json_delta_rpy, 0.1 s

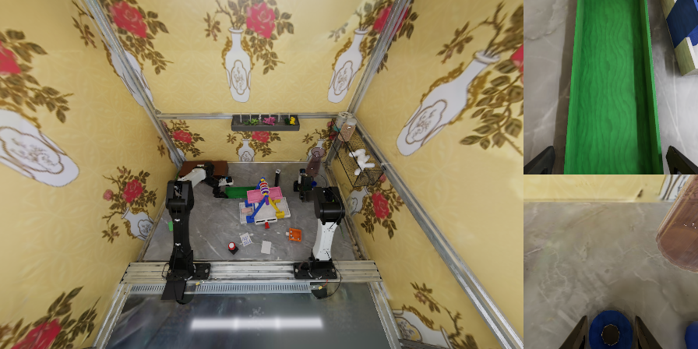R 515 -305 43, 82 -1 -57, -1 -100 0, 41. L 454 178 41, 2 -62 -79, -100 -2 -1, 92. Camera -134 -53 893, 65 0 -76, 0 -100 -1

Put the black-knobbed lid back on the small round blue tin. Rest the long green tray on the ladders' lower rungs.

{"right": {"position": {"x": -0.3, "y": 0.5, "z": -3.4}, "grip": 0.43}, "left": {"position": {"x": -0.5, "y": 0.0, "z": -2.7}, "rotation": {"roll": 0.0, "pitch": 0.4, "yaw": 0.4}}}
